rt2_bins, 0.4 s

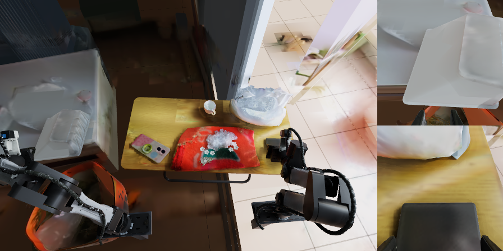R 273 -372 21, 77 -10 -63, -13 -99 0, 84. L 283 663 160, 78 7 -62, 10 -99 1, 26. Camera -141 48 968, 51 -2 -86, -8 -100 -2

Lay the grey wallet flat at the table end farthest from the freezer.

0 127 129 136 125 120 129 0 130 133 121 112 119 140 183
